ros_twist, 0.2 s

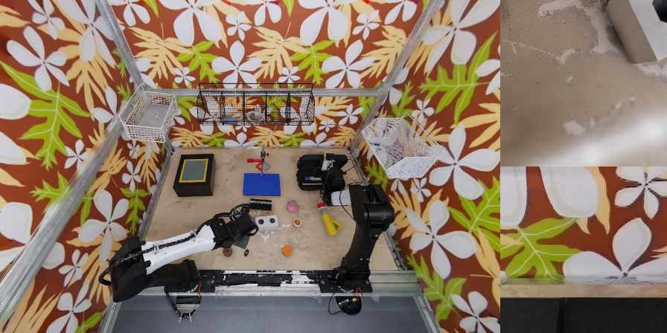R 530 -297 133, 100 -1 -10, -1 -100 0, 0. L 160 107 82, 34 -18 -92, -38 -92 4, 29. Camera -125 60 896, 63 1 -78, 0 -100 -1

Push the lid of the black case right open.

right_twist: {linear: {x: 0.061, y: -0.002, z: 0.007}, angular: {x: 0.00, y: 0.00, z: 0.00}}
right_gripper: {position: 0.000}
left_twist: {linear: {x: -0.095, y: -0.080, z: -0.012}, angular: {x: 0.30, y: 0.46, z: -0.26}}
left_gripper: {position: 0.028}
